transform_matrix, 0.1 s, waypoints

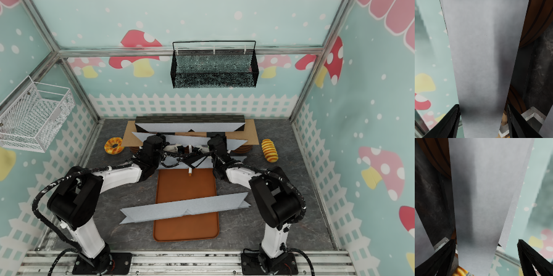R 468 -127 128, 90 0 -44, 44 5 90, 79. L 475 139 134, 91 1 -42, -42 7 -91, 59. Camera -119 -75 894, 63 0 -78, 0 -100 0
right matrix: -0.025 0.438 0.899 0.468 0.999 0.048 0.005 -0.127 -0.041 0.898 -0.438 0.128; gripper: 0.079
left matrix: -0.014 -0.416 0.909 0.475 -0.998 0.066 0.015 0.139 -0.066 -0.907 -0.416 0.134; gripper: 0.059

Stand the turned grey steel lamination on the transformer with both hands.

right matrix: 0.023 0.378 0.925 0.466 0.997 -0.082 0.008 -0.126 0.079 0.922 -0.379 0.129; gripper: 0.080
left matrix: -0.006 -0.410 0.912 0.475 -0.998 0.058 0.020 0.140 -0.061 -0.910 -0.410 0.140; gripper: 0.054
